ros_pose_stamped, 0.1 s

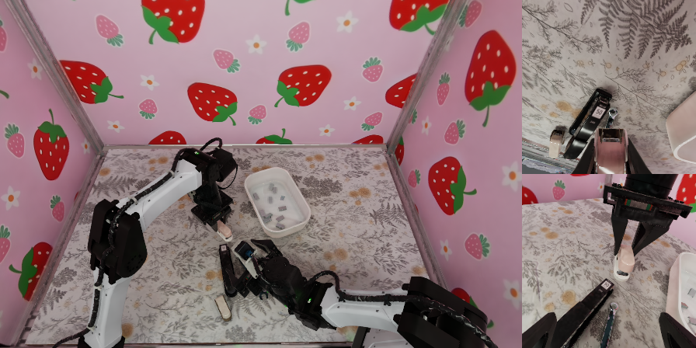R 221 -13 135, 67 65 -36, 73 -66 18, 95. L 333 62 113, -11 -11 -99, 69 -72 0, 27. Camera -121 -59 885, 64 0 -77, -1 -100 0
right_pose: {position: {x: 0.2208, y: -0.0126, z: 0.1352}, orientation: {x: -0.731, y: -0.382, z: -0.542, w: 0.162}}
right_gripper: {position: 0.0954}
left_pose: {position: {x: 0.3329, y: 0.0617, z: 0.1134}, orientation: {x: 0.925, y: 0.371, z: -0.071, w: 0.029}}
left_gripper: {position: 0.0269}

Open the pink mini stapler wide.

right_pose: {position: {x: 0.2273, y: 0.0111, z: 0.1331}, orientation: {x: -0.721, y: -0.375, z: -0.559, w: 0.166}}
left_pose: {position: {x: 0.3356, y: 0.0638, z: 0.1196}, orientation: {x: 0.922, y: 0.380, z: -0.075, w: 0.023}}
left_gripper: {position: 0.0166}
